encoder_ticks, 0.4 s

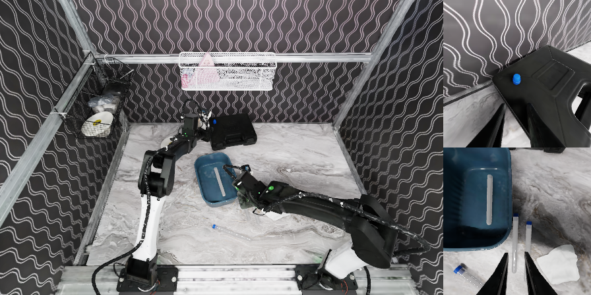R joints 52 91 59 -32 20 32, 272 -49 97, 52 12 -84, 25 -97 2, 25. L joints -13 142 109 3 14 6, 645 112 80, 76 -43 -48, -48 -88 3, 34. Camera -120 54 886, 62 0 -78, -1 -100 0
2641,3084,2725,1685,2278,2417,25,1900,3660,3283,2088,2212,2120,34

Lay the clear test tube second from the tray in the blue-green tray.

2637,2996,2580,1763,2295,2426,25,1905,3602,3251,2109,2221,2118,35
